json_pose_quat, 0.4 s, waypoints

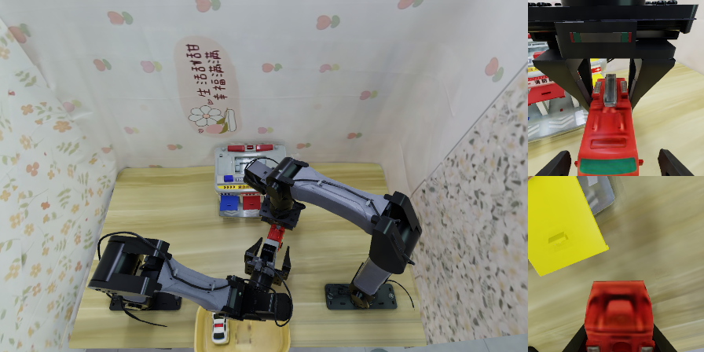R 176 -74 130, 0 0 -100, -34 -94 0, 42. L 111 -57 122, 93 -33 -18, -34 -94 0, 75. Camera -163 -25 898, 55 -1 -84, -1 -100 0
{"right": {"position": [0.176, -0.074, 0.130], "rotation": [0.001, 0.985, -0.172, 0.002], "gripper": 0.042}, "left": {"position": [0.111, -0.057, 0.122], "rotation": [0.109, 0.756, -0.133, 0.632], "gripper": 0.075}}

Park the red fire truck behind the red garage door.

{"right": {"position": [0.176, -0.074, 0.128], "rotation": [0.001, 0.985, -0.171, -0.002], "gripper": 0.000}, "left": {"position": [0.110, -0.052, 0.121], "rotation": [0.107, 0.749, -0.135, 0.640]}}
